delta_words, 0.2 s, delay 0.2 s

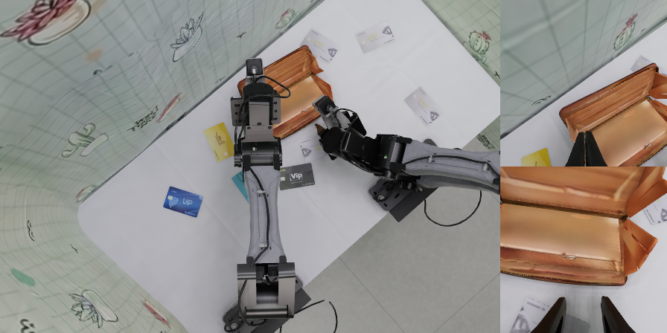R 173 1236 216, -39 75 53, 79 -3 62, 36. L 5 1134 268, -4 73 68, 100 0 6, 3. Camera 1280, 0 100 9, 100 0 0

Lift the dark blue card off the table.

R left 9 up 45 near 28 tipaway 7 ccw 24 tipright 18 open 35 L left 64 up 1 near 77 tipnear 17 cw 2 tipleft 10 open 15
